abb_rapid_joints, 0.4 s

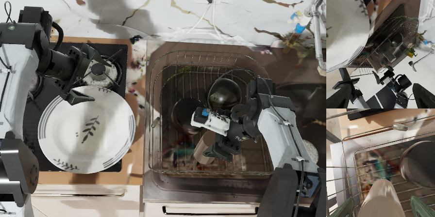R joints -7 101 73 -61 -32 -83, 328 -179 103, 9 53 -84, 97 -22 -4, 82. L joints 0 120 121 -82 46 -52, 426 111 225, 11 -72 -68, 71 -42 56, 91. Camera -14 2 915, 47 -6 -88, -1 -100 7
T_ROB_R: MoveAbsJ [-6.9,100.6,73.0,-60.7,-32.3,-83.0], vmax, fine, tool0;
T_ROB_R: g_MoveTo 81.5;
T_ROB_L: MoveAbsJ [0.5,120.1,121.0,-82.1,46.4,-51.9], vmax, fine, tool0;
T_ROB_L: g_MoveTo 91.4;

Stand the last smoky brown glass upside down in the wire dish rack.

T_ROB_R: MoveAbsJ [-8.1,100.2,76.8,-66.2,-32.1,-84.4], vmax, fine, tool0;
T_ROB_R: g_MoveTo 82.6;
T_ROB_L: g_MoveTo 92.2;
